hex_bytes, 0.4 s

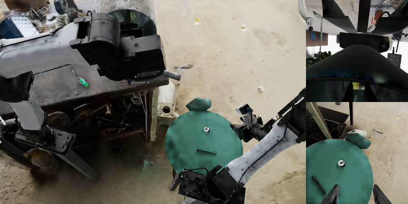R 364 887 383, -38 67 63, 83 -5 56, 56. L -69 417 455, 3 29 96, -100 9 0, 17. Camera 785, 0 88 48, 100 0 0

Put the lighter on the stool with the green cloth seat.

8008008008008008006618127E87318917E1820DF1
